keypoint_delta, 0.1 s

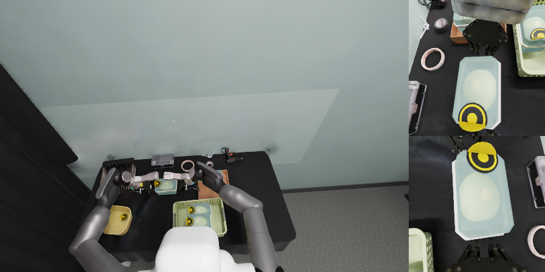R -201 1171 631, -52 83 21, 8 -20 98, 13. L -354 1170 625, 50 83 26, 17 20 -97, 12. Camera 1283, -3 75 67, 100 3 0

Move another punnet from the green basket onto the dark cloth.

R491546500499500494499499503 L500546502502500492501499501
